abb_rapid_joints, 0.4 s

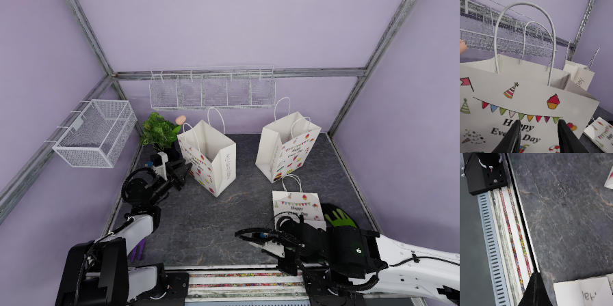R joints 76 57 53 -51 -1 1, 66 -48 189, 13 57 -81, 96 -26 -3, 0. L joints 6 77 24 60 46 -20, 355 216 246, 76 -64 9, -64 -72 25, 38. Camera -50 57 793, 64 -1 -77, -2 -100 0
T_ROB_R: MoveAbsJ [75.8,56.8,53.4,-51.1,-0.8,0.7], vmax, fine, tool0;
T_ROB_R: g_MoveTo 0.0;
T_ROB_L: MoveAbsJ [6.5,76.6,24.2,60.3,45.6,-19.6], vmax, fine, tool0;
T_ROB_L: g_MoveTo 37.7;

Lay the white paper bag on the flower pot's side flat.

T_ROB_R: MoveAbsJ [76.0,57.9,55.1,-48.7,0.9,-0.4], vmax, fine, tool0;
T_ROB_L: MoveAbsJ [6.2,74.8,26.1,65.2,45.6,-19.8], vmax, fine, tool0;
T_ROB_L: g_MoveTo 38.3;
